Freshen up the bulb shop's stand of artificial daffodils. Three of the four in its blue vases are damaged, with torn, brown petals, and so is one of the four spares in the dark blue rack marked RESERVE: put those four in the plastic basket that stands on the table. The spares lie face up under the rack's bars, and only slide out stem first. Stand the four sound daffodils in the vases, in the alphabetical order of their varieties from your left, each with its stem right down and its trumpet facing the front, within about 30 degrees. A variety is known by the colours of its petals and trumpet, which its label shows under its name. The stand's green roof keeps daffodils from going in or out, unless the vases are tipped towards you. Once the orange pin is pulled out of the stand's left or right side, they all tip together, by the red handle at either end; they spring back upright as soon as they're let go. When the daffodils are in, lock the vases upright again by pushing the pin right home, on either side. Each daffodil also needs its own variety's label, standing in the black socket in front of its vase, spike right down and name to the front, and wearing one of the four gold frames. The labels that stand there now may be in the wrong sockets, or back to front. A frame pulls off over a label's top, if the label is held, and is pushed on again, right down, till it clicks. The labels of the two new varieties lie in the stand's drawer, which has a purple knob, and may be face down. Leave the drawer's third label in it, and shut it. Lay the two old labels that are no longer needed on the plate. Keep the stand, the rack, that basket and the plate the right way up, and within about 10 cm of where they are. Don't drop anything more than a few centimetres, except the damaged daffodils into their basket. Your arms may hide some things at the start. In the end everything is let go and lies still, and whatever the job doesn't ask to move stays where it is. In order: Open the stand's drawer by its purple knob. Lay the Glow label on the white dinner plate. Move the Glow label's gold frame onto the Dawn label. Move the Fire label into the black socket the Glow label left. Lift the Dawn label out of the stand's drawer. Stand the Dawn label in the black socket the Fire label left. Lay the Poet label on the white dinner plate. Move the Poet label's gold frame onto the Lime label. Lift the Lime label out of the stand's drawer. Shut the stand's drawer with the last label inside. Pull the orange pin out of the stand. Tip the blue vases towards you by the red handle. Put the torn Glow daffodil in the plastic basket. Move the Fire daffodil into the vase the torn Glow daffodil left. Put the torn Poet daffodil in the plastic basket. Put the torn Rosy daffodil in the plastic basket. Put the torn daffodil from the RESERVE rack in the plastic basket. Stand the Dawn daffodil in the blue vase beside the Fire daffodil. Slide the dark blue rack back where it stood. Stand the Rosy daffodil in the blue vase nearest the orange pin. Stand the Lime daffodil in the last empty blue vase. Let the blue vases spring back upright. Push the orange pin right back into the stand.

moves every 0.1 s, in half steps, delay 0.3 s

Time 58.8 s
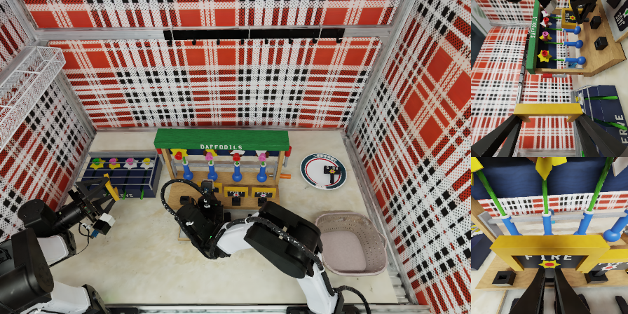C550 R481692376505531595600504494013 L411665367570500571502600498077

R497494505
R497494505
R497494505
R497496505
R498498502
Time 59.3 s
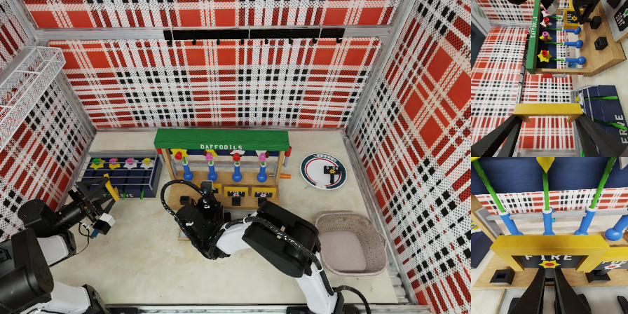C550 R481693377505531595600503494013 L411665367570500571502600498077

hold
hold
hold
hold
